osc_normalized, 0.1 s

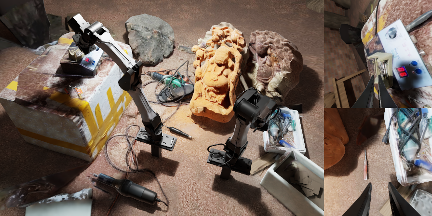R 272 -291 139, 44 -2 -90, -2 -100 1, 36. L 138 637 533, 42 61 -67, -23 -64 -73, 10. Camera -767 -130 1309, 63 24 -74, 35 -94 0

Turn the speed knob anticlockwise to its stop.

[0.000, 0.000, 0.000, 0.000, 0.000, 0.000, 0.23, 0.071, -0.045, -0.002, 0.016, 0.075, 0.024, 0.10]
